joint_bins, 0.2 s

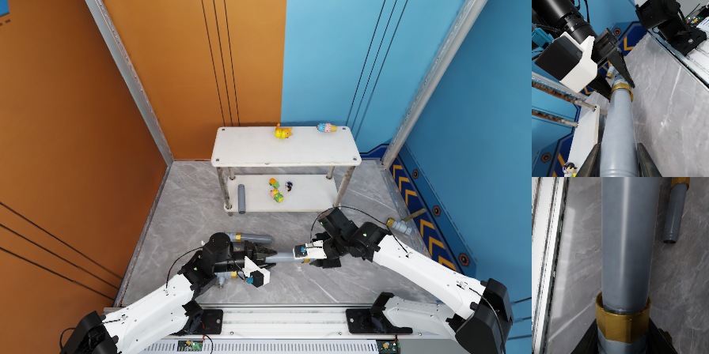R joints 43 66 52 -51 -16 -54, 164 -90 147, 11 47 -88, 97 13 19, 41. L joints -41 49 18 12 38 62, 145 38 184, 16 -96 -25, -65 9 -75, 33. Camera -124 53 893, 65 1 -76, 0 -100 -1

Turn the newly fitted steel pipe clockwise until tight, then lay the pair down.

127 126 126 128 128 127 0 129 128 128 128 130 211 0
